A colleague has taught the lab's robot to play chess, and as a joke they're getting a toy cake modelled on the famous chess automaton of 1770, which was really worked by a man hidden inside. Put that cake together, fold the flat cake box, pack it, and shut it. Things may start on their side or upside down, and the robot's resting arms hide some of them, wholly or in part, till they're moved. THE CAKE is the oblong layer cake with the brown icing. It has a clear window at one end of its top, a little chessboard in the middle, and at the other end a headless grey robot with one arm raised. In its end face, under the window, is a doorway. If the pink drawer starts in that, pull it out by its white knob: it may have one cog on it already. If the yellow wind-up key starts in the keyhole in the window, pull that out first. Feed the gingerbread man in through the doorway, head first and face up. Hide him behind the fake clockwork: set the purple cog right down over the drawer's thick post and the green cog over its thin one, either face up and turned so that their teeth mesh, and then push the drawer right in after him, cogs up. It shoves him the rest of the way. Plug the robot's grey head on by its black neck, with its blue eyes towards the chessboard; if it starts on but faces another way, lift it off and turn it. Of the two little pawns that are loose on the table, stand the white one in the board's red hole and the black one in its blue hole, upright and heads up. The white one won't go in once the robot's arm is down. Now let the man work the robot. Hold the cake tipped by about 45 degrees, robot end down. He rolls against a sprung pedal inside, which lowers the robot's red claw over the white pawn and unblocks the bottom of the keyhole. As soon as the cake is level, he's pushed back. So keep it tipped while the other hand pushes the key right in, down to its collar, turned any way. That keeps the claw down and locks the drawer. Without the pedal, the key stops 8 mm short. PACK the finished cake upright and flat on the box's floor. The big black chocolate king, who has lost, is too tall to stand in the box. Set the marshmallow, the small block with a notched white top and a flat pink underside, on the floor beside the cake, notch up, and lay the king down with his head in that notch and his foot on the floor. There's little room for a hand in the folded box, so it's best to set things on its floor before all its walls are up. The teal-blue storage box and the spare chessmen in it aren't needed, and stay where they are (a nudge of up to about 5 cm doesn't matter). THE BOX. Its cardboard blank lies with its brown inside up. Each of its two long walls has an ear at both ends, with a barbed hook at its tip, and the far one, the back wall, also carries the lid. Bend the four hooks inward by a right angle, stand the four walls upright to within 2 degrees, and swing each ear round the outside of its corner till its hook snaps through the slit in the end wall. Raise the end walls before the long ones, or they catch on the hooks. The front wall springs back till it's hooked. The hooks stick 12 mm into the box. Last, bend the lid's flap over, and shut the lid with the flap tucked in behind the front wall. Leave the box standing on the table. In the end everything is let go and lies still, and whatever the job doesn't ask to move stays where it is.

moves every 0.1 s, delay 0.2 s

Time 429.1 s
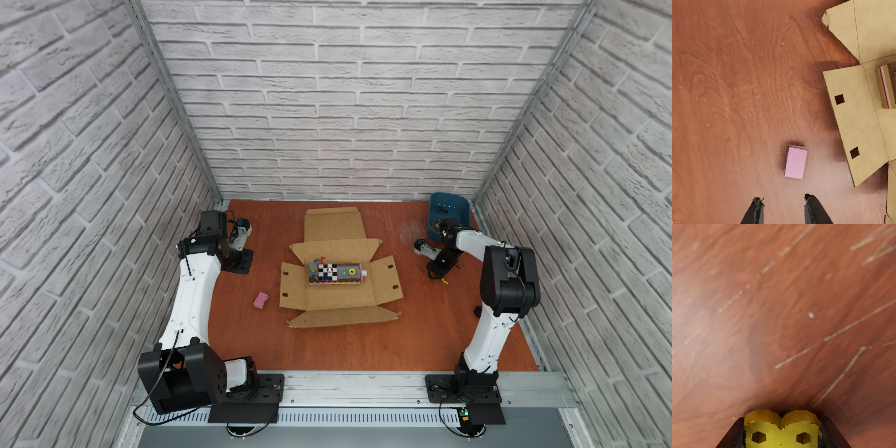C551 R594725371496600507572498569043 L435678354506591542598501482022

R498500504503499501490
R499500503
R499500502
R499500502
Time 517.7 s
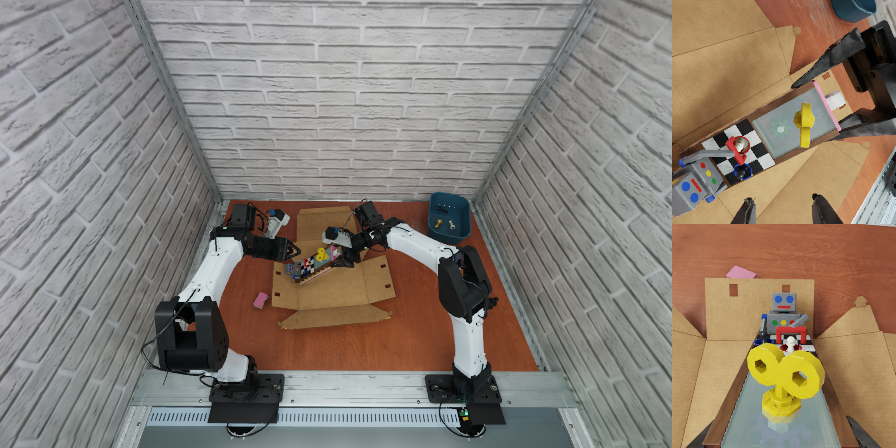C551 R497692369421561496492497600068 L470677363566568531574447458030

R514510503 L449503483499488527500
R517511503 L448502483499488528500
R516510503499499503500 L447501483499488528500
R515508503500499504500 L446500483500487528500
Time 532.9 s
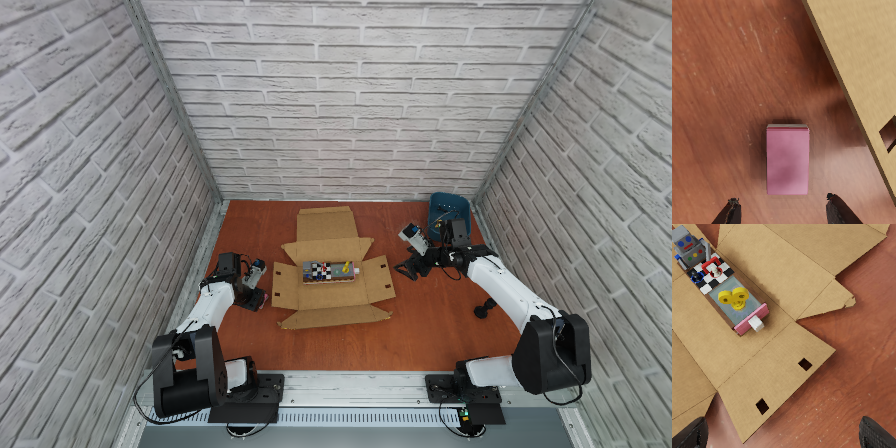C551 R556685362443572540565509576088 L436714342510595531594502465046

R543493493489529490500 L501498501
R543493492489530490500
R533498495491522492500
R531499494491521493500
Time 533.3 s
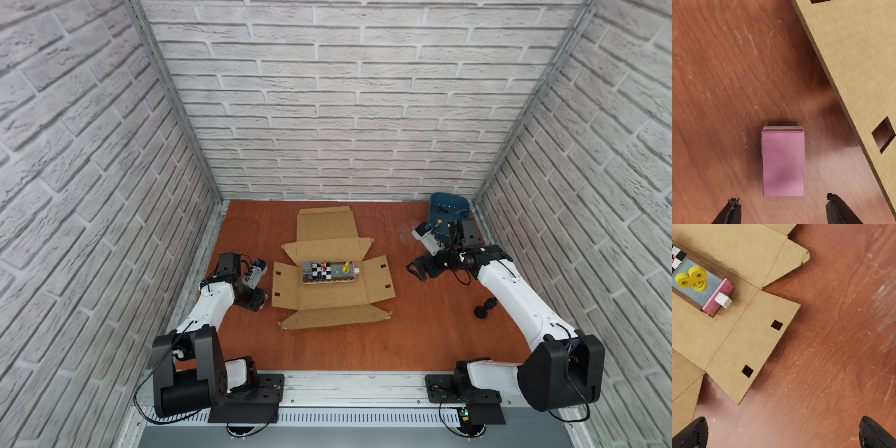C551 R566682359461580545582508557088 L437714342511594531593501464046

R529500494492520493500
R529498495493520493500
R523498497495515495500
R521498498496514496500
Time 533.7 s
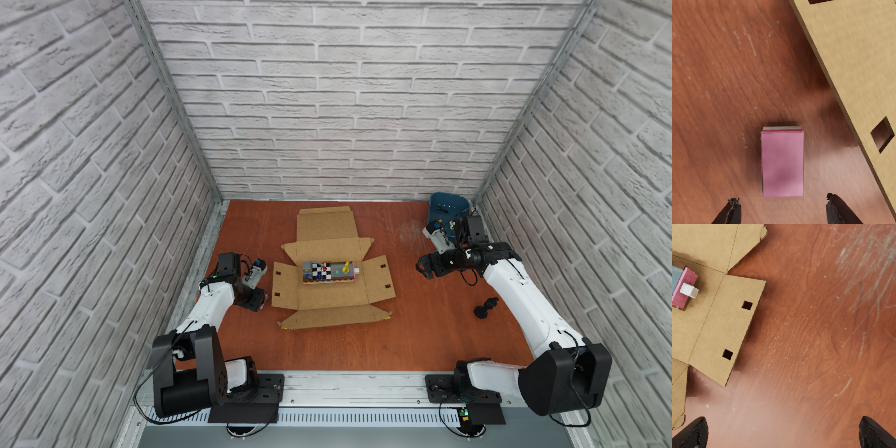C551 R574680356475586545591505541088 L437714342511594531593501464046

R519499499496513496500
R518498499496512496500
R517497500497511497500
R517499500497511497500
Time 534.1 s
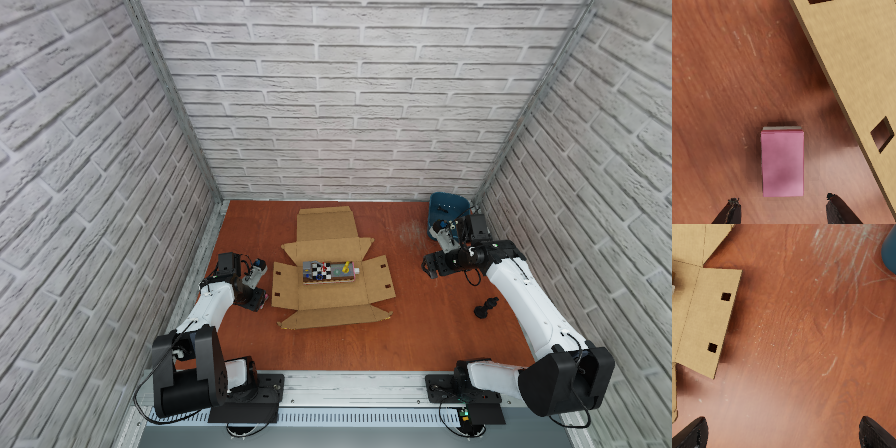C551 R578679355484589543595502532088 L437714342511594531593501464046

R516500500497511497500
R516500500497511497500
R513500501498509497500
R510501502498507498500
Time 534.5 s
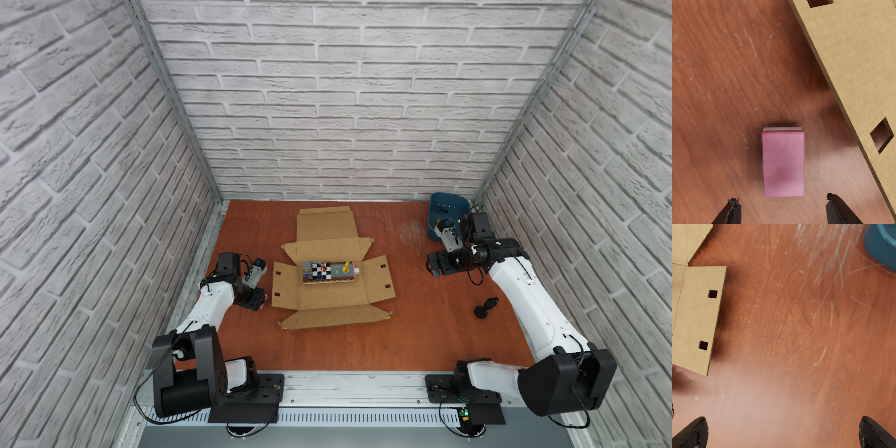C551 R581677354488590542597501525089 L437714342511594531593501464046

R508502503498506499500
R507502503499505499500
R506503504499504499500
R506503504499504499500
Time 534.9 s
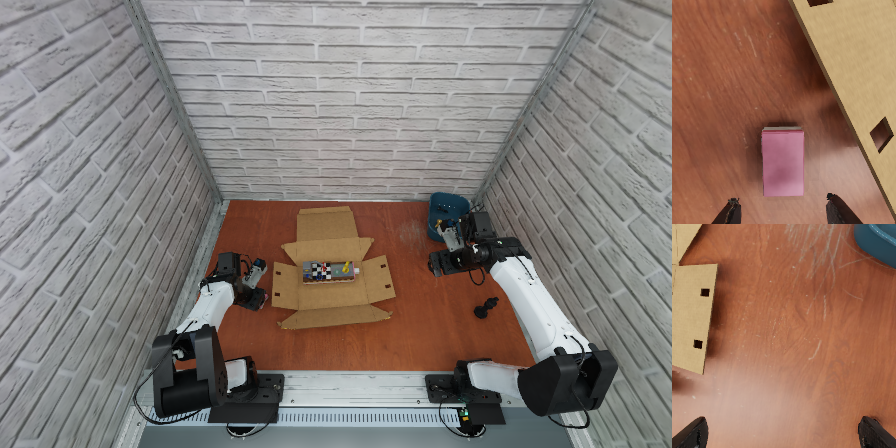C551 R582677353491590542598500522089 L437714342511594531593501464046

R506503504499504500500
R506503504499504500500
R506503504499504500500
R506503504499504499500
R506503504499504499500
R504503504499503500500
R504503504
R504503504
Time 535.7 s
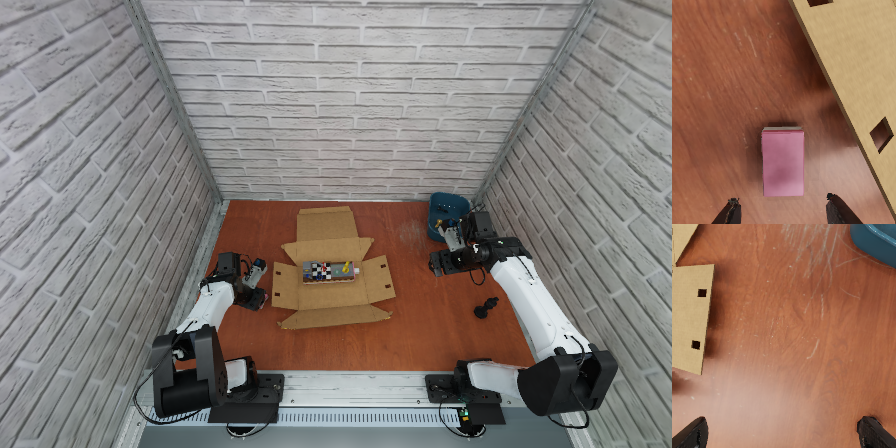C551 R583677353492590542598499521089 L437714342511594531593501464046

R503503504
R503503504
R503503504
R503503504
R503503504
R503503504
R503503503
R502502502
R501501502
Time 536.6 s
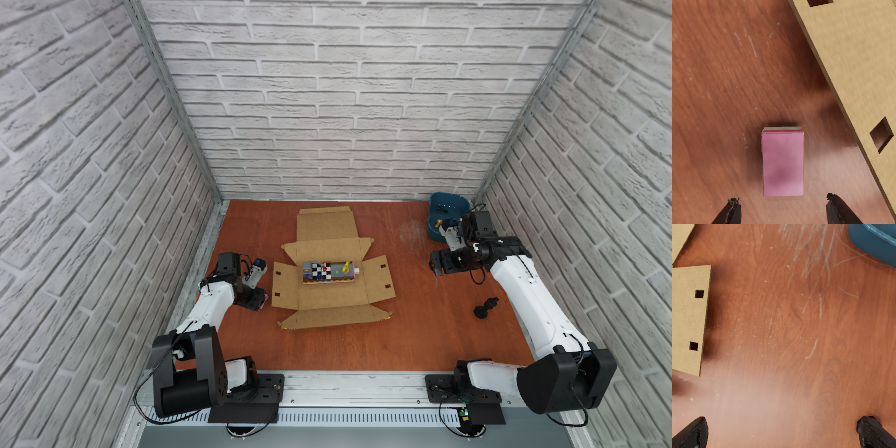C551 R584677354492591541598500519089 L437714342511594531593501464046

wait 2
L501507502
L502520505
L503534507
L503539504
L503529501
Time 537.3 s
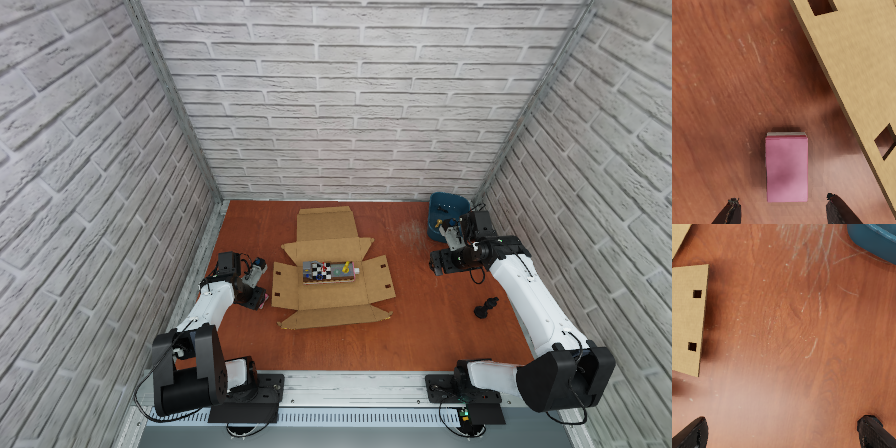C551 R584678354492591541598500519089 L437715344511594533593502464046

L502513503
L502506503
L502507499
L502508496
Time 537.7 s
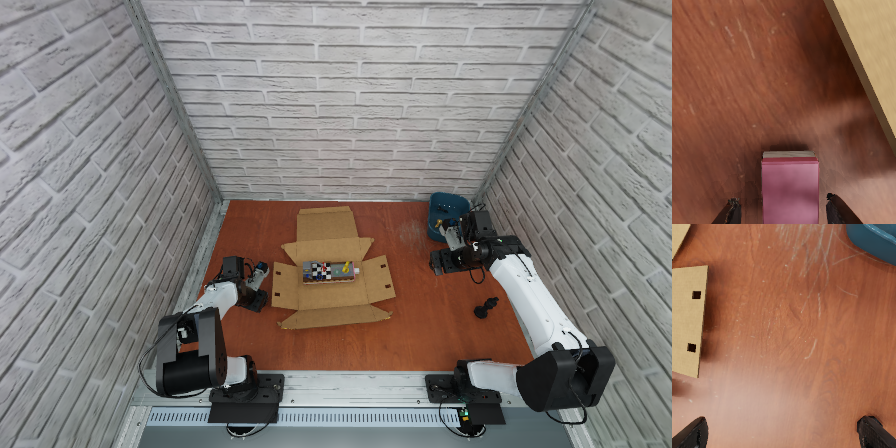C551 R584678354493591541598500518089 L437722345511594532593501464046

L503508495
L503508495
L503508495
L502508494
L502508494
L502508495
L502508495
L502508495
L502508494
L502508495
L502508495
L502508495
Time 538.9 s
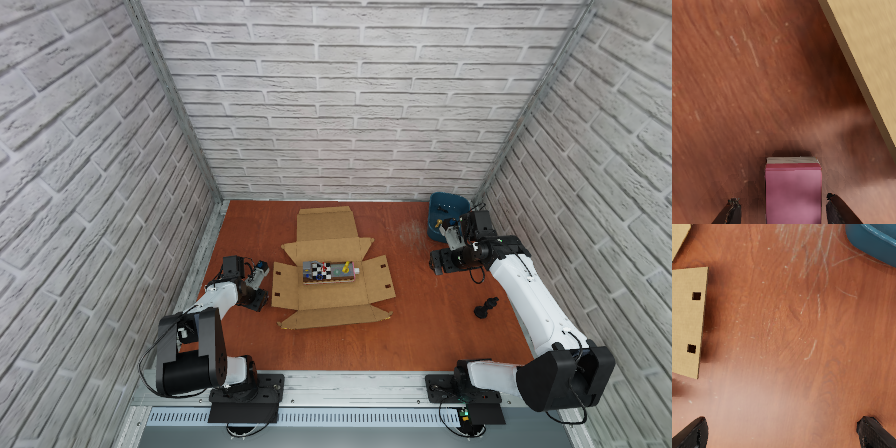C551 R584678354493591541598500518089 L437722346511594533593502464046

L502508495
L502508494
L502508494
L502508494
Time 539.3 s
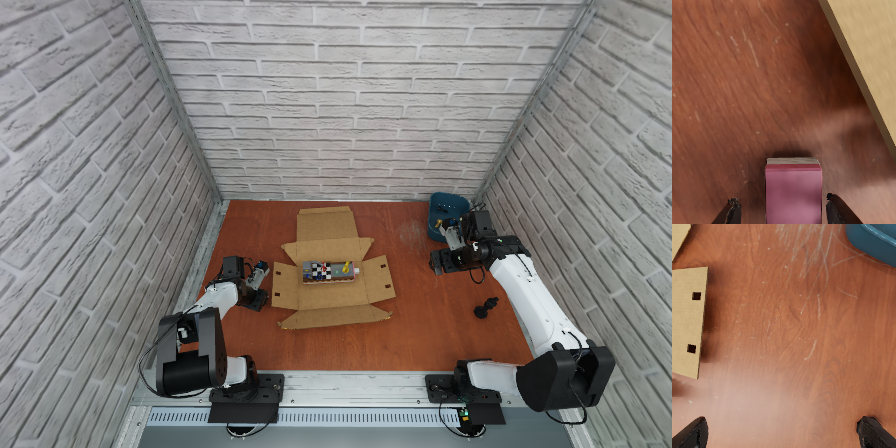C551 R584678354493591541598500518089 L437722346511594534593502464046

L502507494
L502507495
L502506495
L501506496
L501505496
L501505496
L501505497
L501505497
L500505497
L500505497
L500505497
L500505497
L500505497
L500504497
L500503497
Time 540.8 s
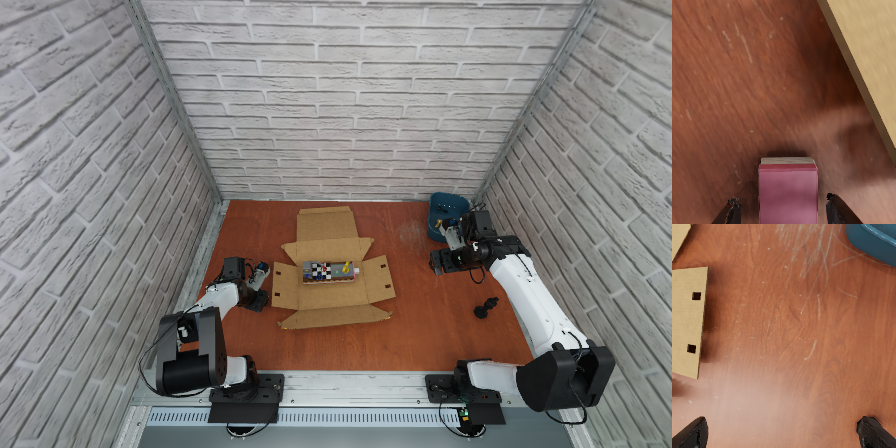C551 R584678354493591541598500518089 L437723345511594533593501464046

hold
L500501499500499500495
L500500500500499500495
L500500500500500500494
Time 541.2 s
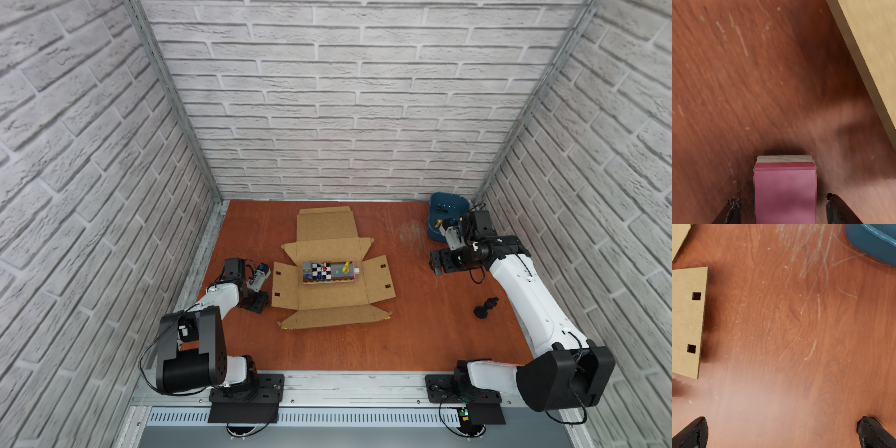C551 R584678354493591541598500518089 L437724344512594532593501464045

L500500500500500501494
L500500500500500501494
L499500500500500500494
L499500500500500500494
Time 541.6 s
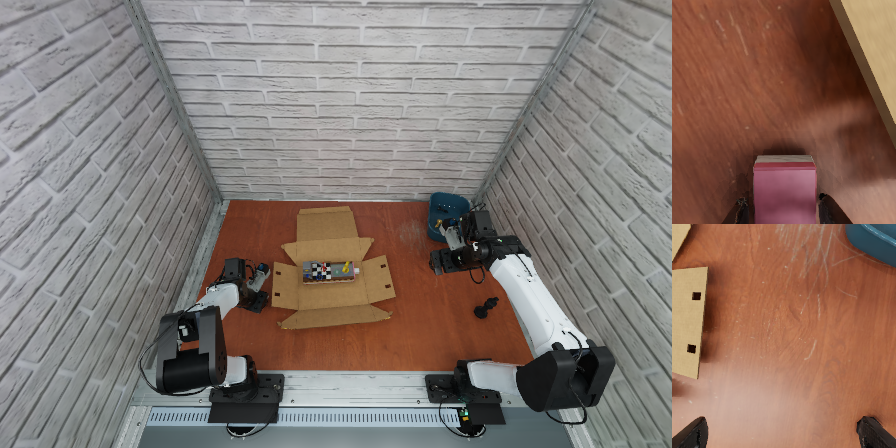C551 R584678354493591541598500518089 L438724344511594532593501464037

L499500500500500500494
L500500500500500500494
L499500500500500500494
L499500500500500500495
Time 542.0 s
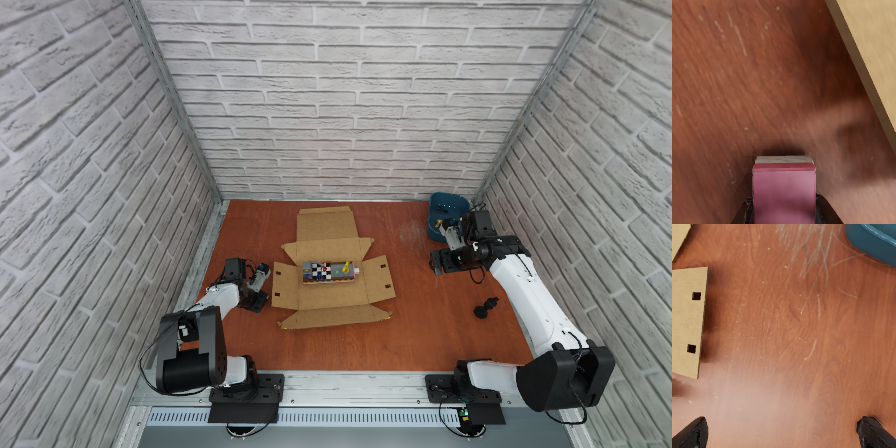C551 R584678354493591541598500518089 L438724344511594532593501464030

L499500500500500500495
L499500500500500500507
hold
hold
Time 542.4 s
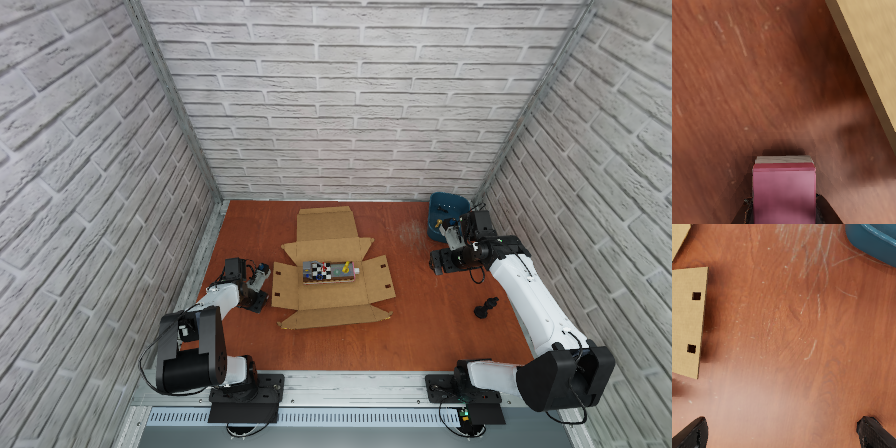C551 R584678354493591541598500518089 L438724344511594532593501464030

hold
R489499501503494503500 L500489500
R478499503506487507500 L500478499
R469497505510482511500 L500467499
R463492507513478513500 L500459502
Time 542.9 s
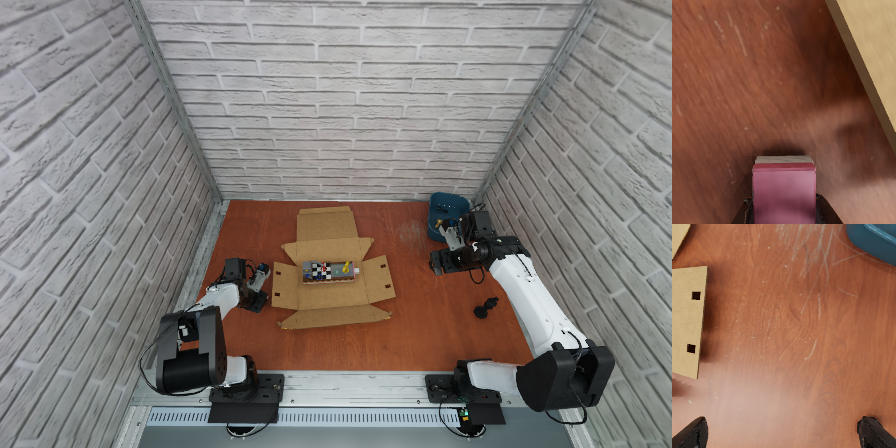C551 R583679354492591541598500519089 L438723344511594531593500464030

R458487509515476514500 L500458501
R456484510516475515500 L501461497
R454485509517474515500 L506468487497499494500
R455485508517474516500 L511472480497498489500
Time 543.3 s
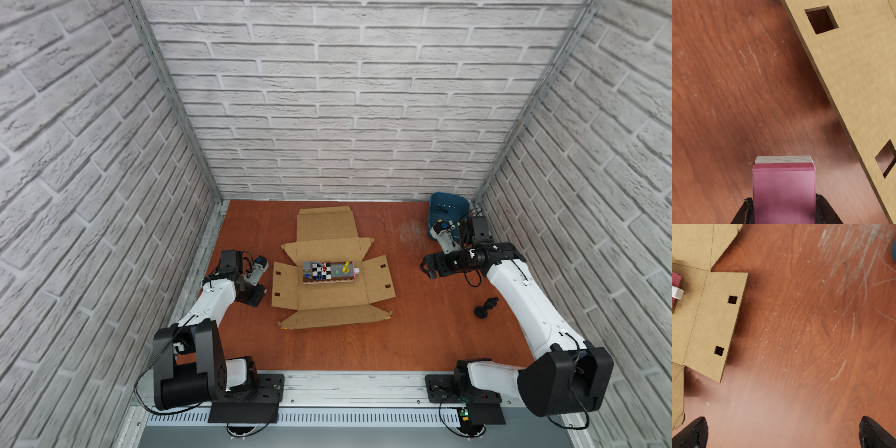C551 R576680356475586544593509535089 L437713345511594533593502464030

R454483508517473516500 L522475479496497481500
R454481508518473516500 L531476483496496476500
R453482508518473516500 L539475491496496472500
R453486506516473516500 L542473496496495470500
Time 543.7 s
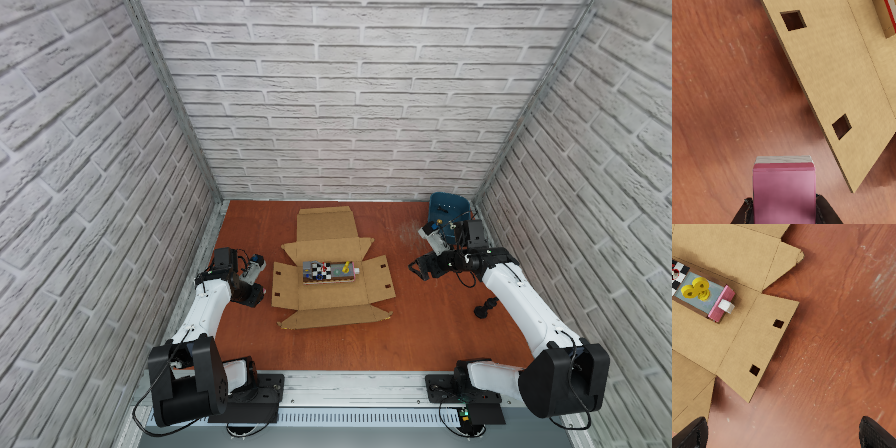C551 R565680358455577546582516554089 L440707341519593530594492466030

R454488506515473516500 L545471500497494469500
R454486506516473516500 L546471502497494469500
R455485504516473516496 L549471504496495468500
R455485503517473517500 L549471507496494468500
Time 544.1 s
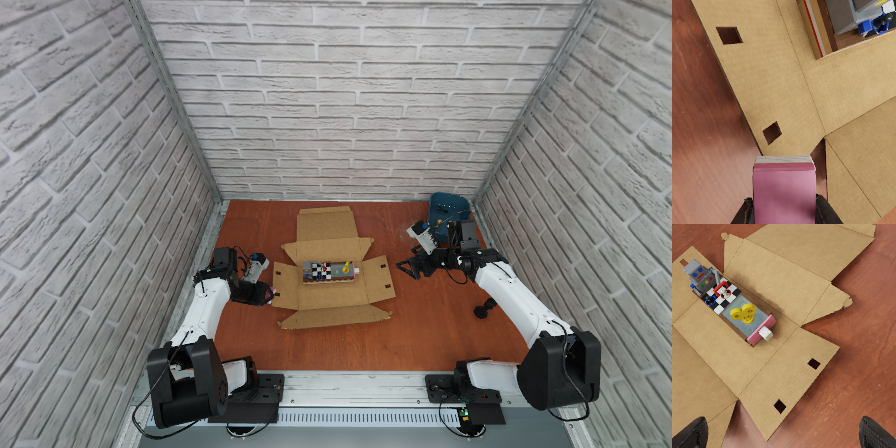C551 R553679360433562541564519574089 L452701339543586527589463474030

R456485502517473517500 L549470510497494467500
R456485501517473517500 L548470513497494467500
R457484501517474517500 L548472513496494467500
R457483500517474517500 L548473514496494467500
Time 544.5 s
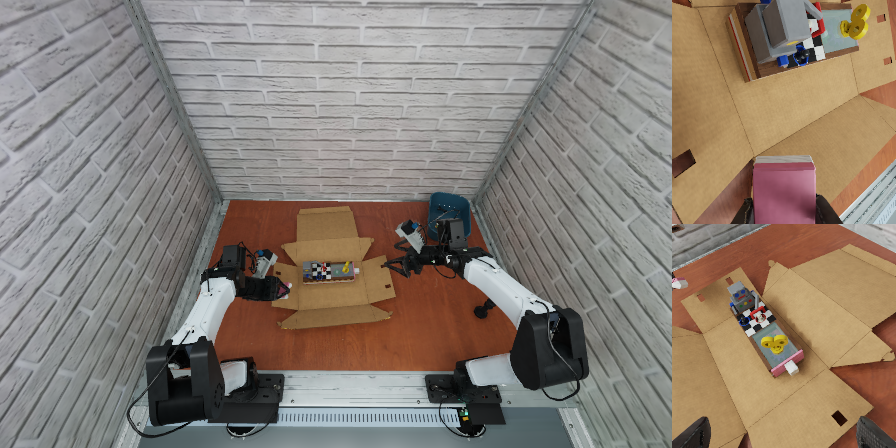C551 R543679362420550532546518587086 L464696341561574527579442480030

R468482499514480513500 L535477512498495475500
R469479499515480513500 L534475514498495476500
R468476501516479515500 L536472518499495474500
R472477501515482513500 L531475514500497479500
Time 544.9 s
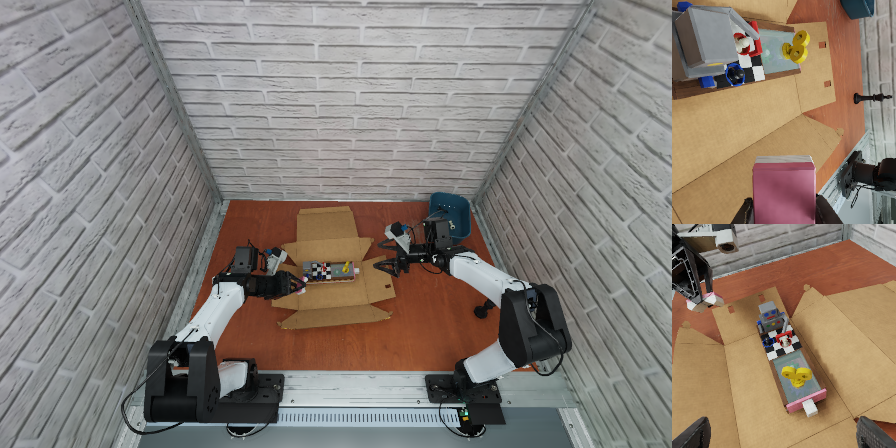C551 R534680363409538519527516595086 L477692343577558528563423489030

R471481500514481513500 L532473517500497477500
R470480499514480513500 L534470521501496476500
R473480499513482512500 L531474517501497479500
R481483497510487509500 L532471519502497478500
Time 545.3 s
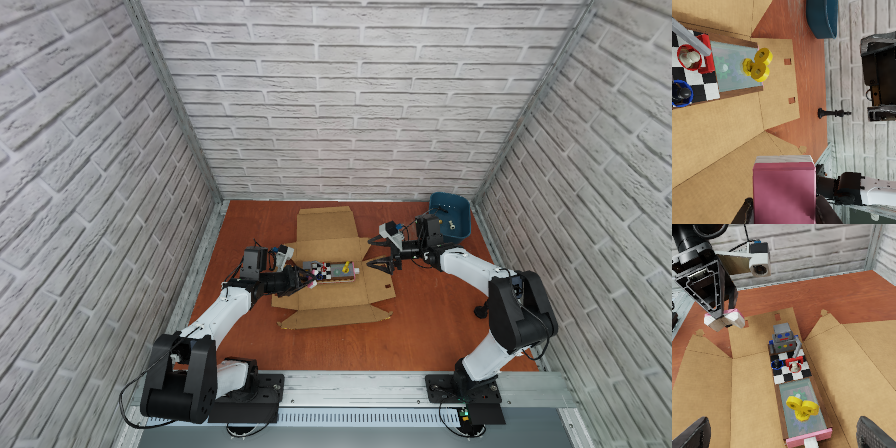C551 R526678365404526507510508599086 L487689348586542530545411496030

R490485495508491507500 L534466524503495476500
R493485496507493505500 L531468522503496478500
R493488496505494504500 L528468523504495479500
R494489497504495503500 L523465525506494481500
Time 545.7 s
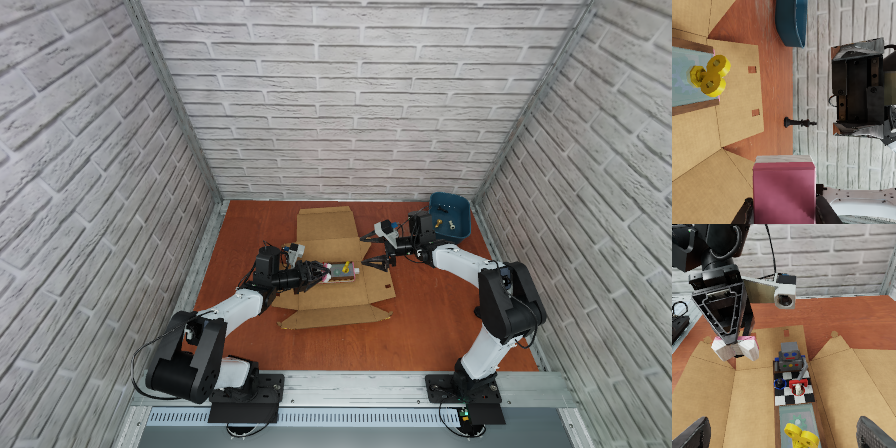C551 R522677365402521501502504600086 L497687351591529530530405502030

R494490497504496503500 L523467523506495483500
R494490497504496503500 L520469520506495485500
R494490497504496503500 L513469518507496488500
R494491496503496503500 L510469518508496489500
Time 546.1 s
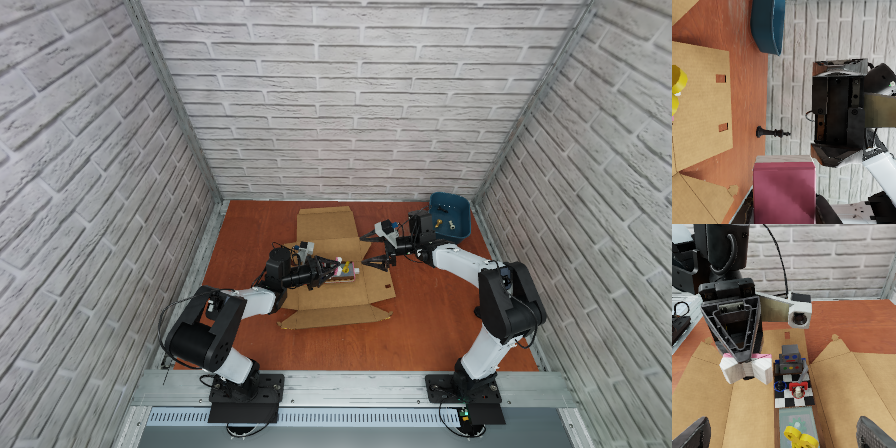C551 R522677365402520501501502600085 L505685356593517533516401506030

R494492496503496503500 L509471517508497491500
R494492496502496502500 L510475515507497492500
R494493495502496502500 L509478513506498493500
R495493495501496502500 L508479512506498494500
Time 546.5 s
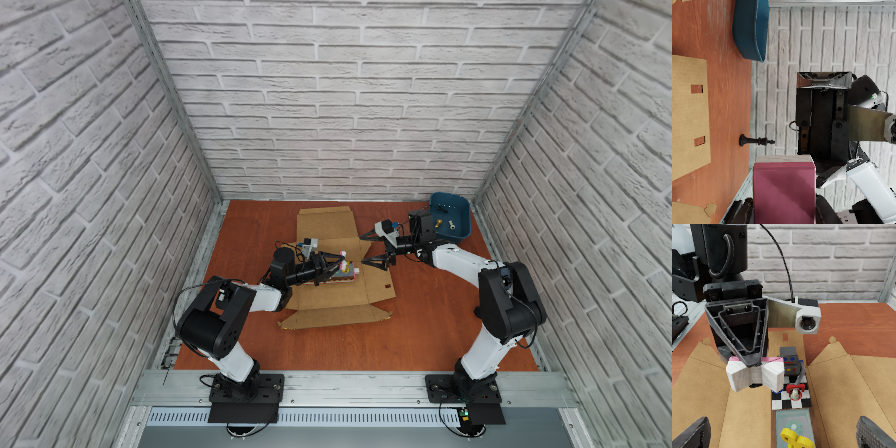C551 R522676365402520501502500600085 L508682359593510535508401506030

R495493495501496502500 L508480513506498494500
R494493495501496502500 L508480512506498494500
R494493495501496502500 L506482510506498495500
R495493495501496502500 L504482508506498496500
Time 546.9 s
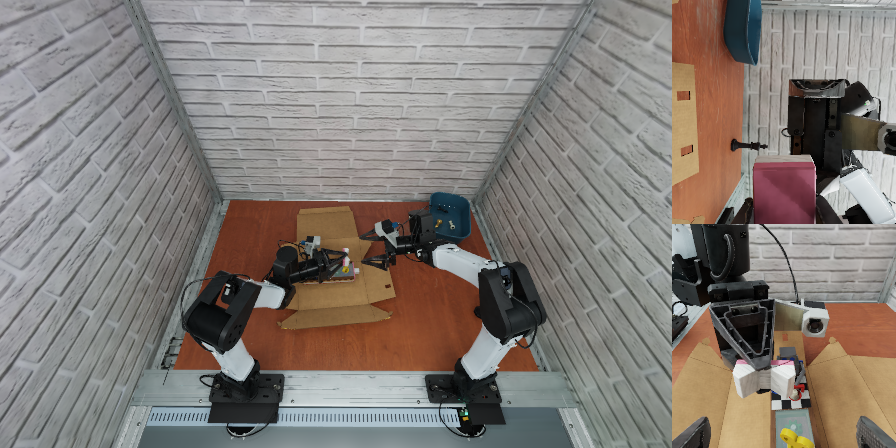C551 R522676365402520501501500600085 L510681361593507536504400507030

R495493495501496502500 L503482506506498497500
R494493495501496502500 L503483506506499497500
R494493495501496502500 L502484505506499497500
R494493495501496502500 L502484505506499497500
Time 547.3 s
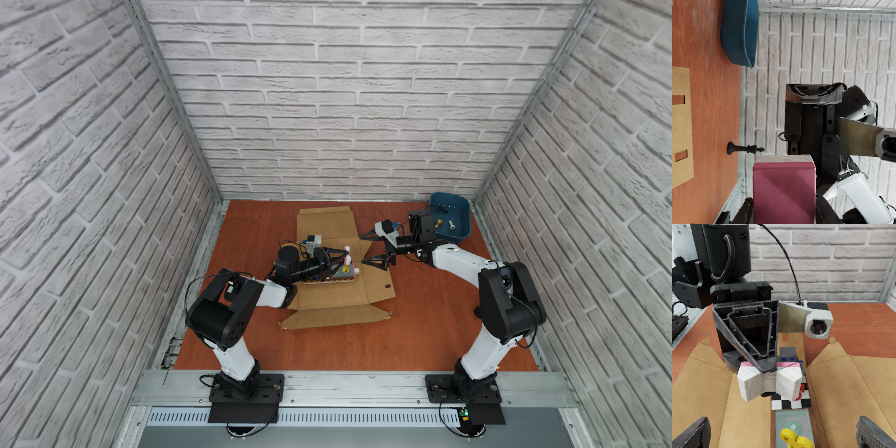C551 R522676365402520501501500600085 L511680362593505537503400507030

R495493495501496502500 L502484505506499497500
R495493495501496502500 L502485505506499497500
R495493496501496502500 L502485505506499498500
R496494497501496502500 L502485505506499498500
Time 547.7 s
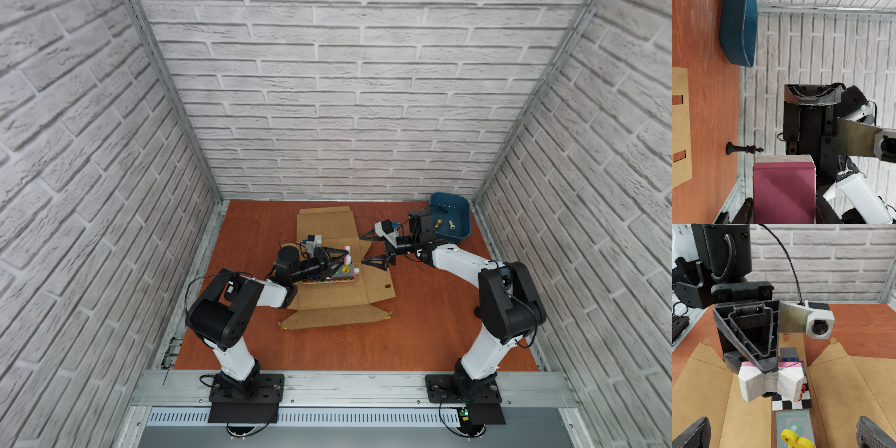C551 R522676365402520501501500600085 L511680362593505537503400507030

R496494497502497502500 L502486505506499498500
R496494497501497501500 L502485505506499498500
R496495498501497501500 L502486505506499498500
R496495498501497501500 L502486505506499498500
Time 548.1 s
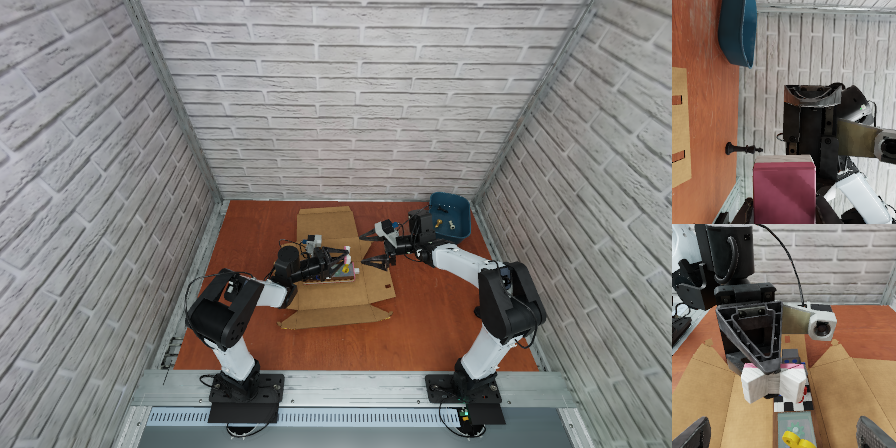C551 R522676365402519500500500600085 L511680362593505537503400506030

R496495498502497501500 L502486505506499498500
R496495497501497501500 L502485505506499498500
R496495497501497501500 L502486505506499498500
R496495497501497501500 L502487504506499498500
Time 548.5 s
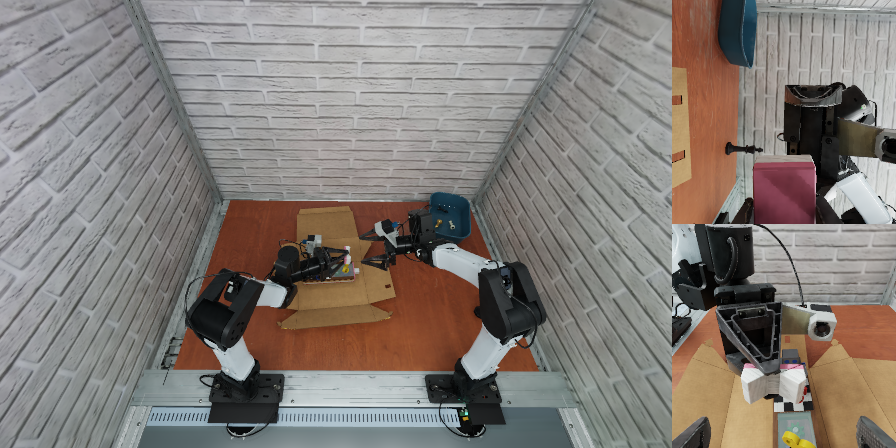C551 R522675365402519500500500600085 L511680363593505537502400506030

R496495498502497501500 L502489503505499498500
R496495498502497502500 L502489503505499498500
R496495498502497502500 L501490503504500498500
R496495498502497502500 L501491503504500499500
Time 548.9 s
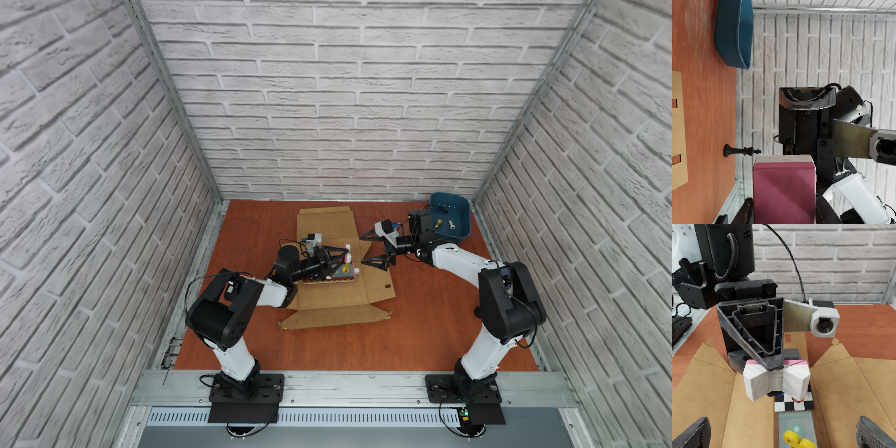C551 R522676365402519500500501600085 L511679363593504537502400505030

R496495498502497501500 L501491503504500499500
R496495498501497501500 L501491503504500499500
R496496498501497501500 L501491503504499499500
R496496498501497501500 L501492503504499499500
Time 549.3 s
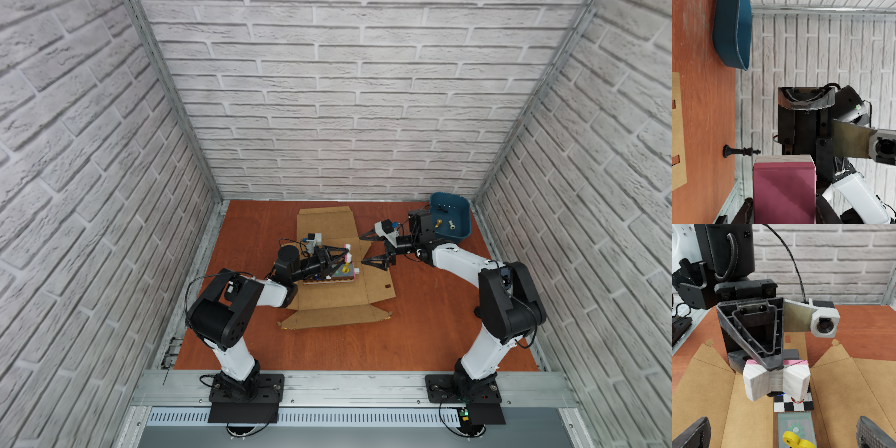C551 R522675365402519500500500600085 L511678363593503537502400504030

R496496497501497501500 L501491503504500499500
R496496498501497501500 L501492503504500499500
R492500497501498502500 L501492503504500499500
R487503496 L501492503504500499500
R484507495501499502500 L501492503504499499500
R483511496500501501500 L501492503504499499500
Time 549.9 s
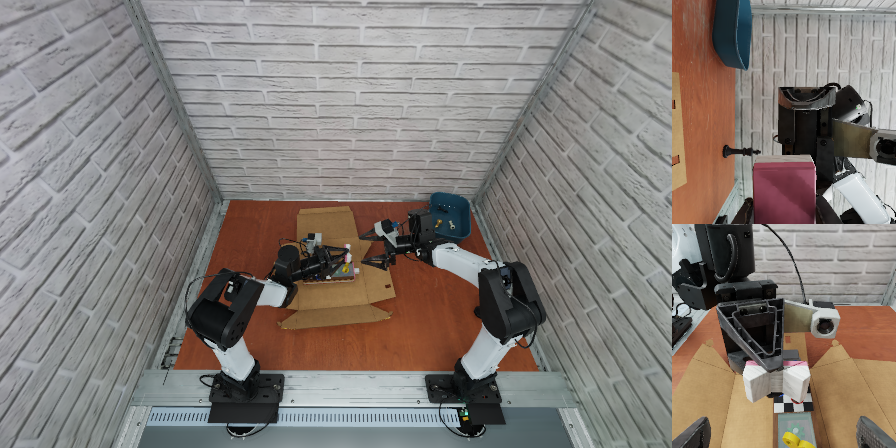C551 R521675365402519500500500600085 L511678363593503537502400504030

R485510499 L501492503504500499500
R485506501 L501492502504500499500
R486503502 L501492502504500499500
R487503501 L501492503504500499500
